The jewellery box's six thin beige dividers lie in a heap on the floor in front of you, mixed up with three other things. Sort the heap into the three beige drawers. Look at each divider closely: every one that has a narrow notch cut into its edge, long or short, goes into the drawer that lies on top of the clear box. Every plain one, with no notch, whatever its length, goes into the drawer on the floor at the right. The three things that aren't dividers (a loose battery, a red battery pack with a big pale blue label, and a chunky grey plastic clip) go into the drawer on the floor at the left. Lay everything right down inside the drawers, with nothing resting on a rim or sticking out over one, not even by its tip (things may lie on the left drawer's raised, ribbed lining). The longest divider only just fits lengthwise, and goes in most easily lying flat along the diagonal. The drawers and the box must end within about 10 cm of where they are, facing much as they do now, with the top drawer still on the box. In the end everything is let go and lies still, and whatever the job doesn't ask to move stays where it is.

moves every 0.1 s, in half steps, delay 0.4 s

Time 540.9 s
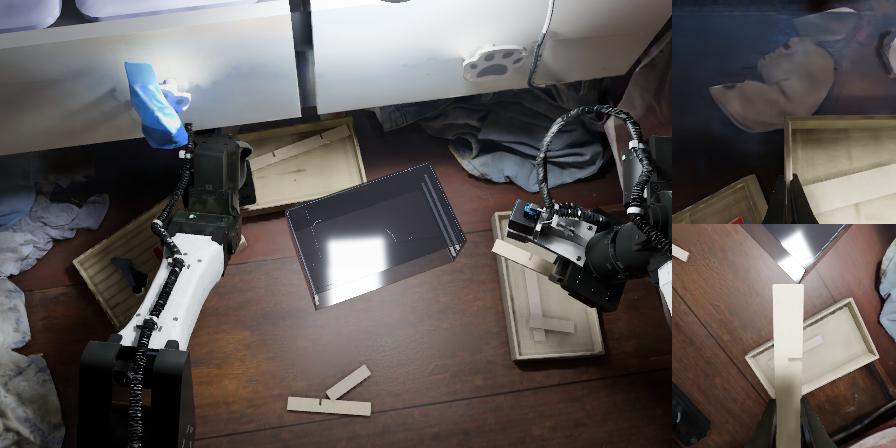C571 R572693300476597510544502590017 L458726352484570570598505518003

L427470471520492500498
L440478464514490500498
L450482462510488499498
L463486457508484497498
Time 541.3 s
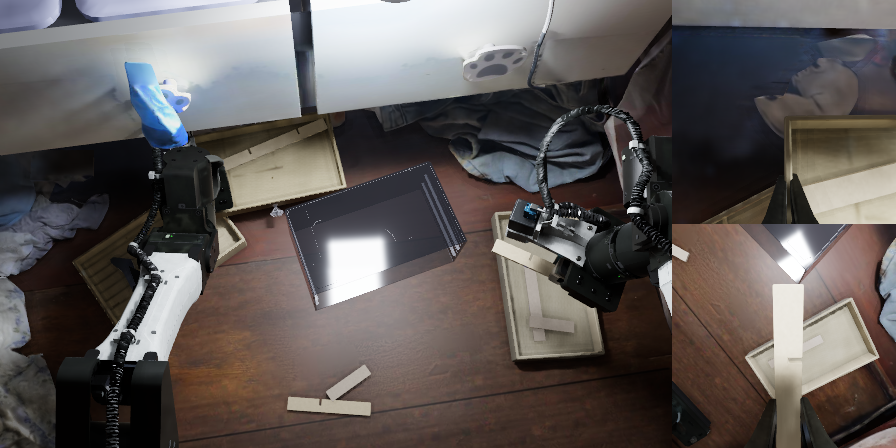C571 R572693300476597510544502590017 L448722350481562576598504522003

L466488451506480497498
L462492445504474497498
L457492440502468496498
L456494434500466496498
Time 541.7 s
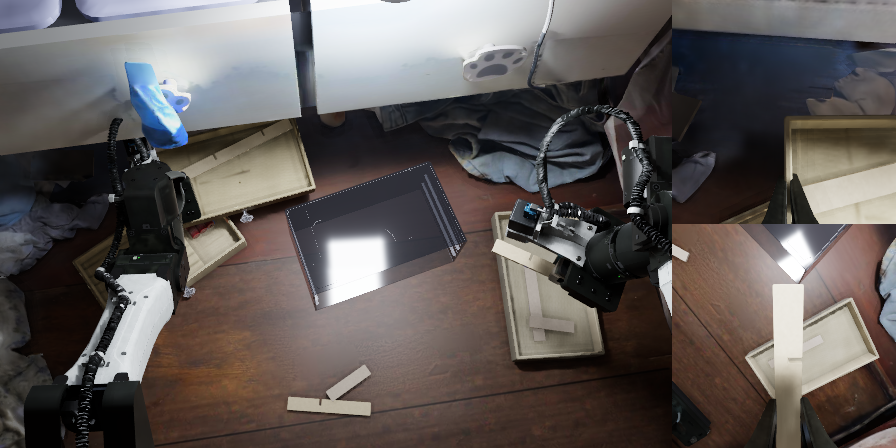C571 R572693300476597510544502590017 L438719344475559577596504528003

L456498430496464498498
L463498425494466497498
L467496423492466497498
L478484419491470495498
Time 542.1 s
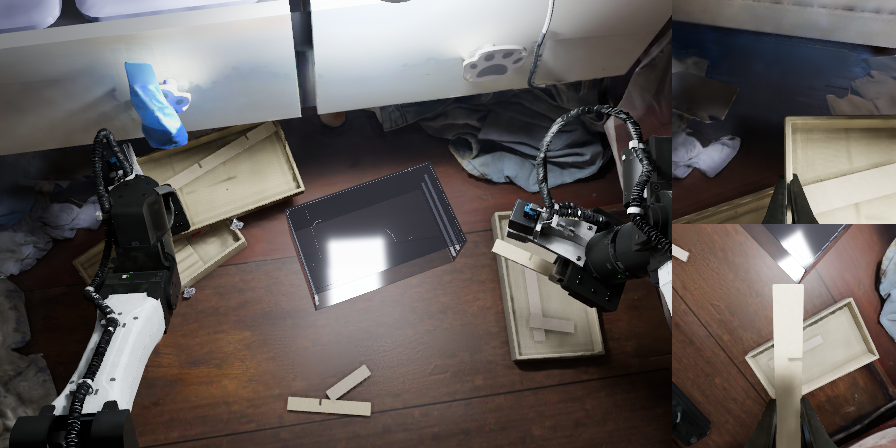C571 R572693300476597510544502590017 L433715337469558575593502536003

L486470418489472495498
L496460419487474492498
L506458420487474494498
L526460433485478494498
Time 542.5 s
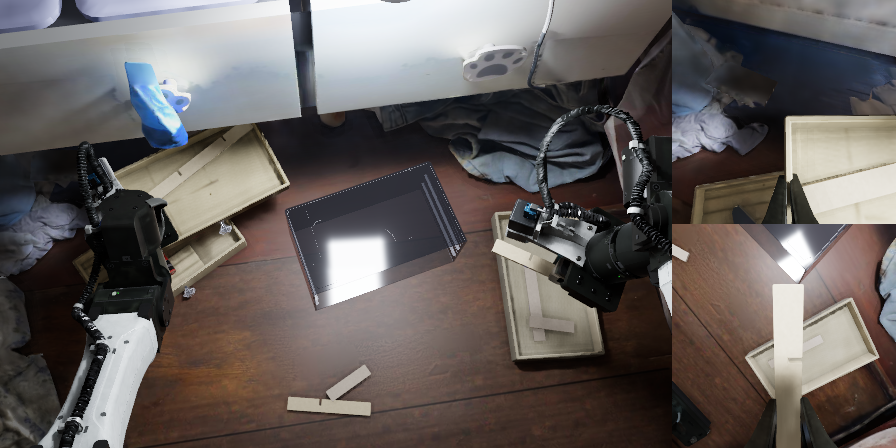C571 R572693300476597510544502590017 L429710329460559571588501548003

L545456445487482494498
L569472464488494497498
L578490473490500497498
L555510481490500499498
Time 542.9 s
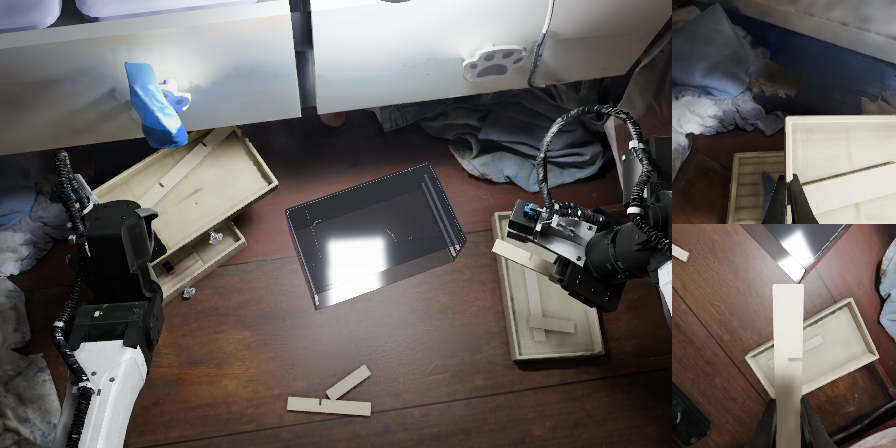C571 R572693300476597510544502590017 L428700319455562564582501557003

L556516491492502501498
L561514499494504501498
L548510504
L564514508496506501498
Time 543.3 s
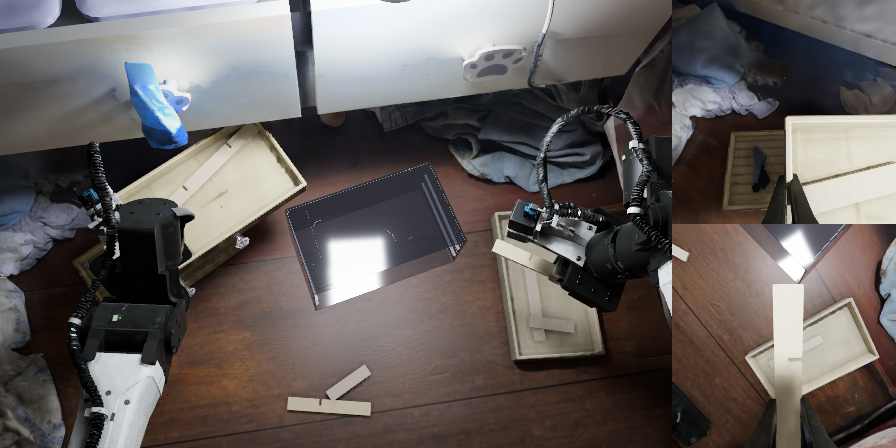C571 R572693300476597510544502590017 L439693315458565563583500556003

L567524510494508501498
L551528508494504503498
L563536510492506503498
L567540510490506503498
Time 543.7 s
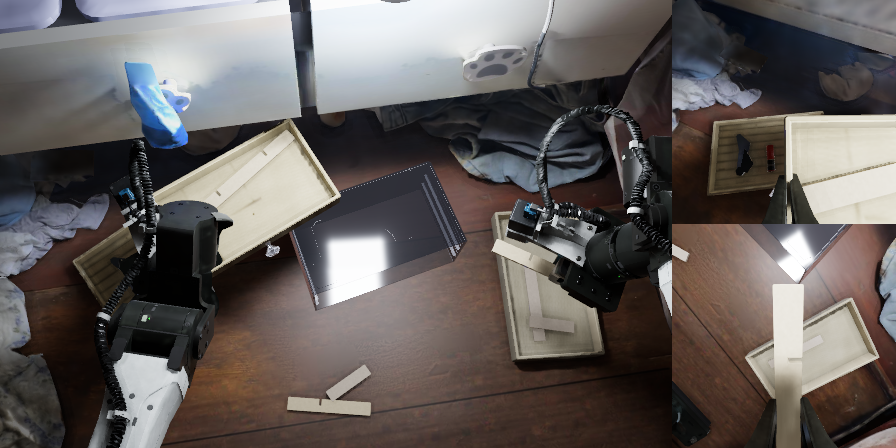C571 R572693300476597510544502590017 L449693315462567564586500551003

L553536511492504503498
L563534512492508503498
L567536510492508503498
L555534511492506503498
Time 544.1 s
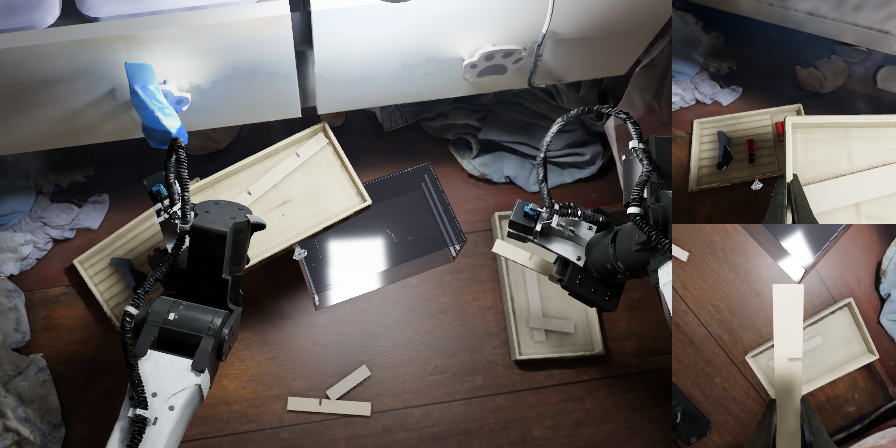C571 R572693300476597510544502590017 L459692316467567566589500545003

L567538510492508503498
L564538508489508505498
L557538509492506503498
L556538507492506503498
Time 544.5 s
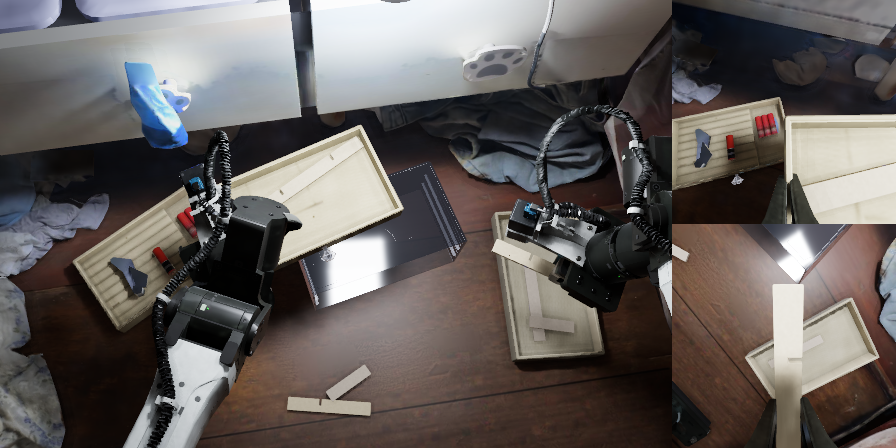C571 R572693300476597510544502590017 L469693318472568568592500538003

L546540506492504503498
L543538507492502503498
L540538505492502503498
L532540502491502505498
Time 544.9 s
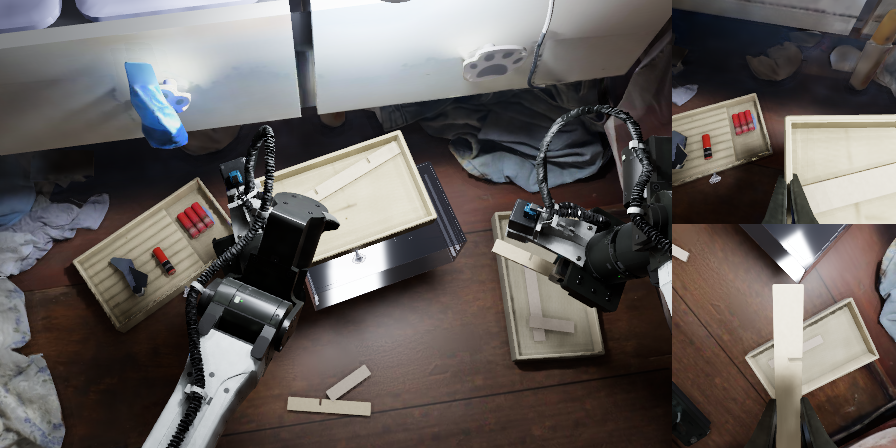C571 R572693300476597510544502590017 L478693319477569569595500532003

L526540501491500505498
L524540503491500505498
L526538503492500503498
L526538503492502503498
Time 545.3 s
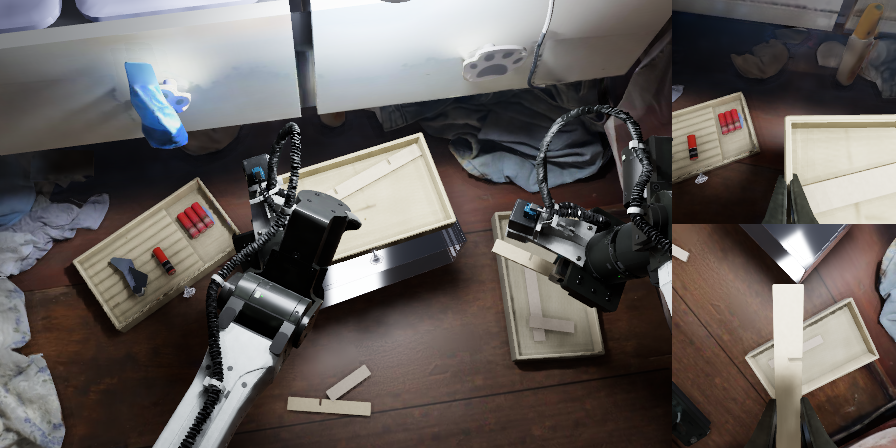C571 R572693300476597510544502590017 L484693320480569569596499529003

L526538501492502503498
L524540501492502503498
L520540500492500503498
L516542500491500505498
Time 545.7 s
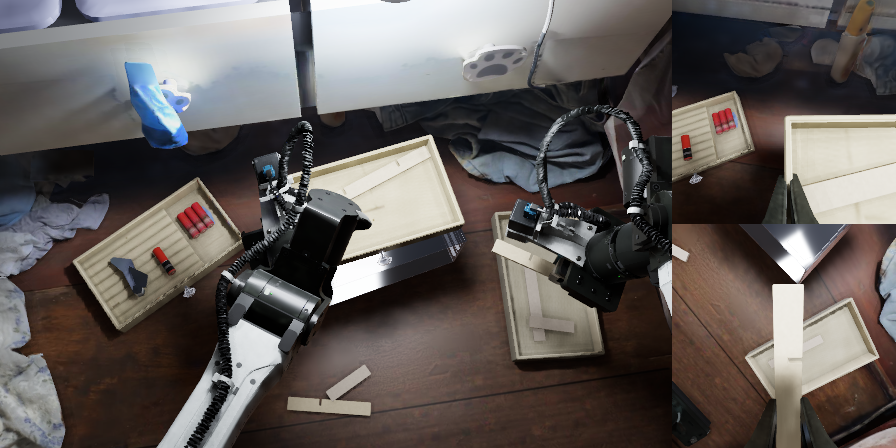C571 R572693300476597510544502590017 L487694320481570569596500527003

L514540500492500503498
L512540499492498503498
L512540499492498503498
L512540499494500503498
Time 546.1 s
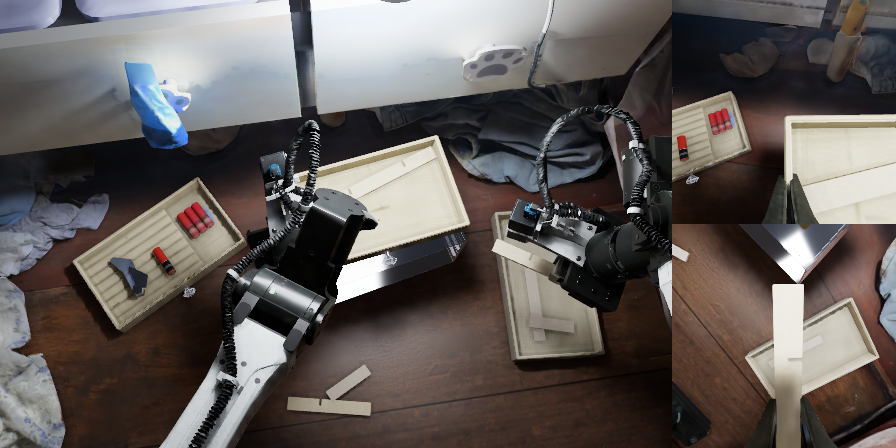C571 R572693300476597510544502590017 L488694321481570569597500526003

L512540499494500503498
L512540499494500503498
L512540499494500503498
L514540500494500503498
L514540500494500503498
L510538499494498503498
L508532501494498503498
L506530501496498503498
L506528501
L506526501
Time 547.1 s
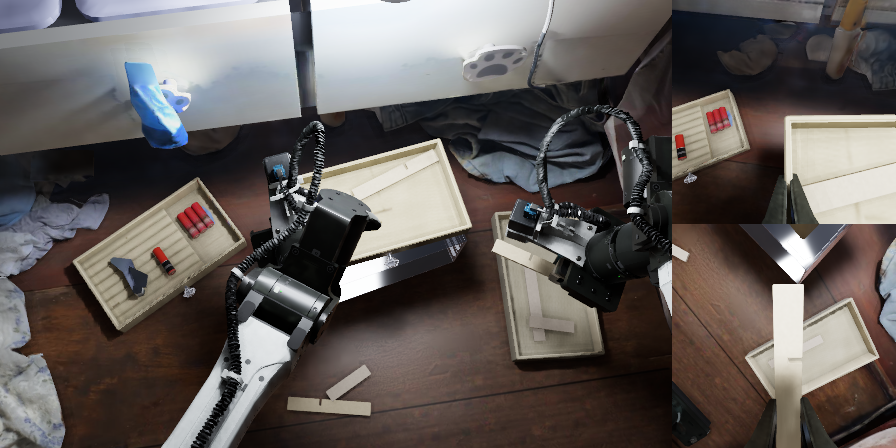C571 R572693300476597510544502590017 L489695320481570569597501526003

L506526501
L506526501
L506526501
L504522500
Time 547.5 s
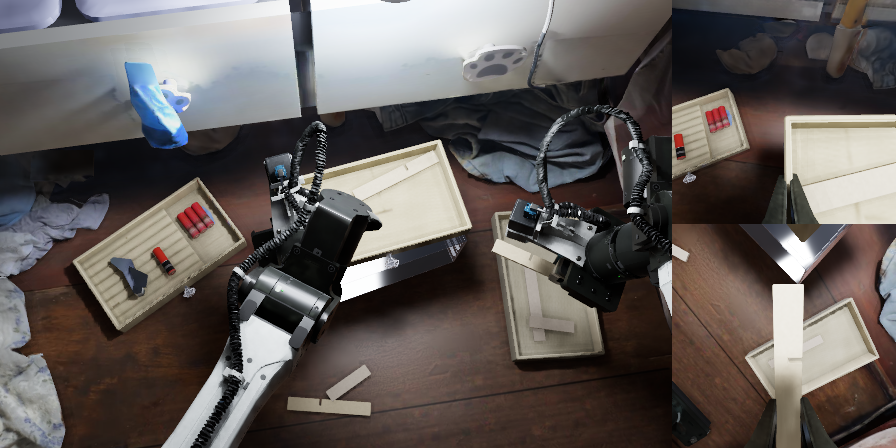C571 R572693300476597510544502590017 L489695321481571568597501526003

L500514500
L496504501
L494500501
L496500501
L496500501
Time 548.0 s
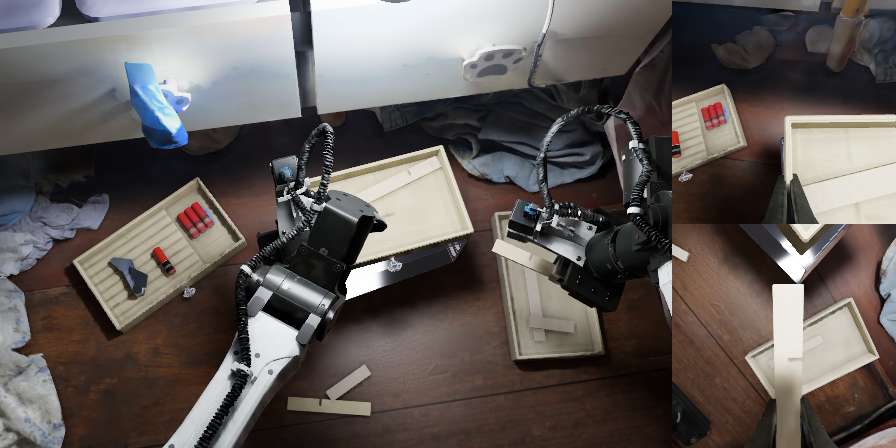C571 R572693300476597510544502590017 L490698320481572567597502525003

L494510501
L496522503
L494532503
L494542503
L492548501
L492542503
L491532505
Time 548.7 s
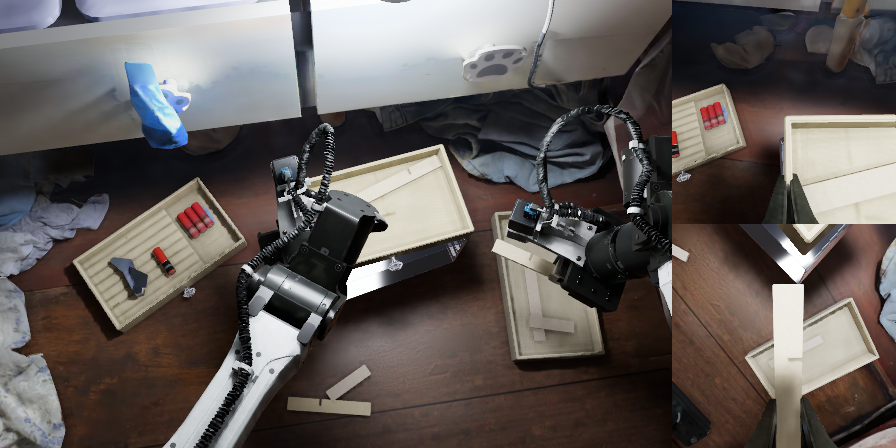C571 R572693300476597510544502590017 L491699321481572567597501525003

L491526505
L491526505
L490530503
L490526501
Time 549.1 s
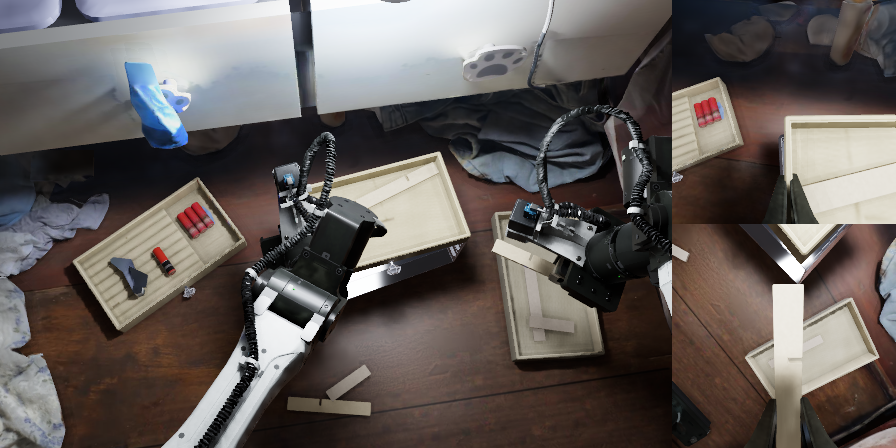C571 R572693300476597510544502590017 L491704321481572566597502525003

L490526501
L492524501
L490522501
L490520499
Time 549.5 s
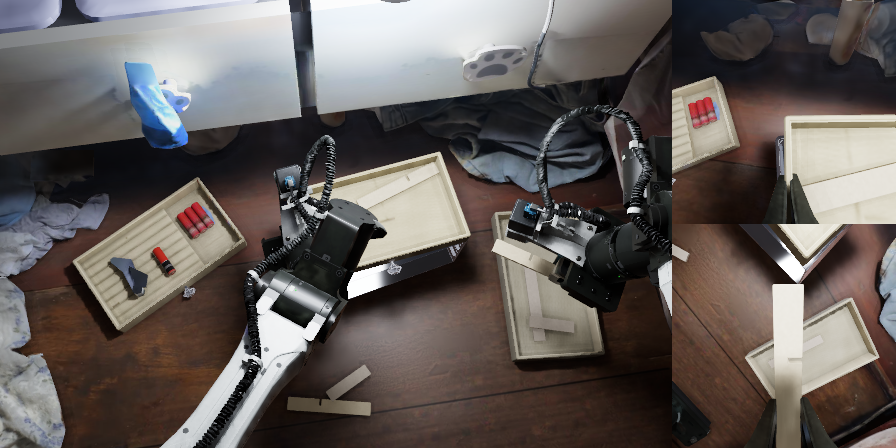C571 R572693300476597510544502590017 L491706321481572567597501525003

L490518499
L490516499
L490516497
L490516497
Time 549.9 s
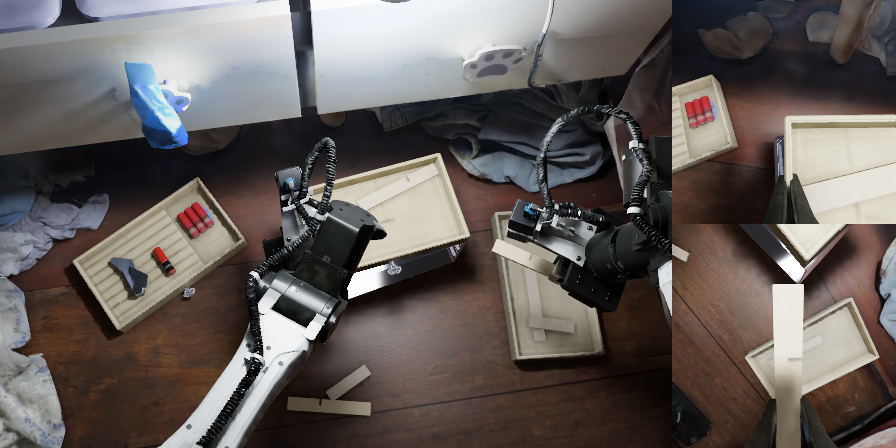C571 R572693300476597510544502590017 L491708322481571567597501526003

L490516497
L488516497
L488516497
L488516497
L488516497
L488516497
L490514497
L490514497
L490514497
L488514499
L488514499
L490512497
L492510499
L492510499
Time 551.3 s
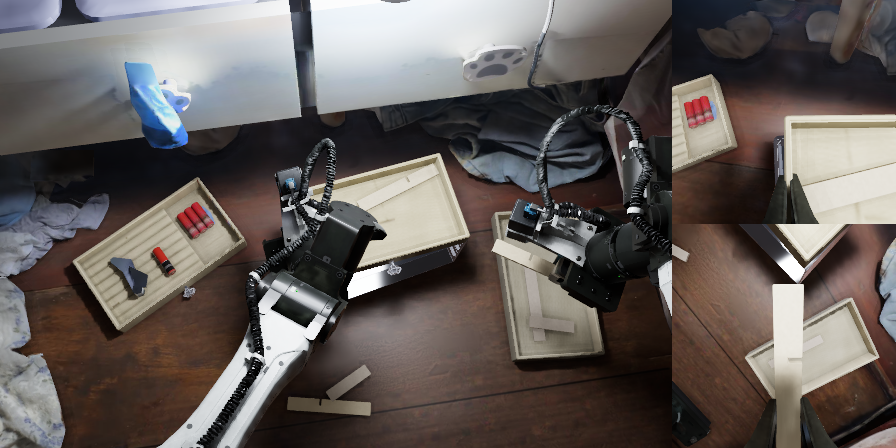C571 R572693300476597510544502590017 L491708322481571567597501526003

L492510499
L492510499
L492510499
L492508499
L492508499
L492508497
L492508497
